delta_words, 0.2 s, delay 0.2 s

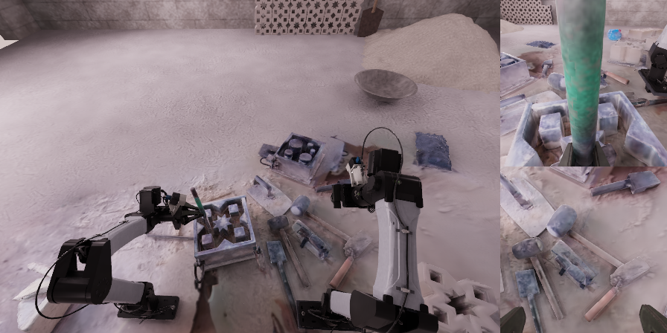R 302 578 365, -1 89 46, 100 2 -1, 92. L -194 699 386, 99 9 8, 8 -3 -100, 15. Camera 922, -1 75 66, 100 2 0

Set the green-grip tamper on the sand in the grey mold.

R right 0 tipaway 0 L right 3 down 35 near 8 tipnear 5 tipleft 1 close 15
